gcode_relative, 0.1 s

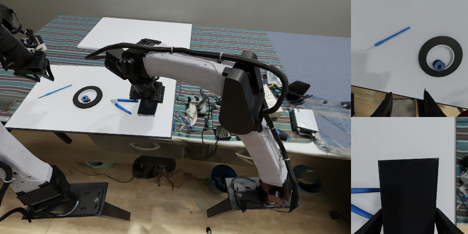R 329 68 123, 43 -4 -90, -16 -99 -3, 68. L 367 433 188, 21 2 -98, 8 -100 0, 40. Camera -82 -1 561, 59 -5 -81, -4 -100 3

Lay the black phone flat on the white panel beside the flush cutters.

T1 G91 G1 X0.0 Y-1.1 Z-4.1 A-0.3 B0.4 C0.0 S27.9
T2 G91 G1 X0.0 Y0.0 Z0.0 A0.0 B0.0 C0.0 S40.3
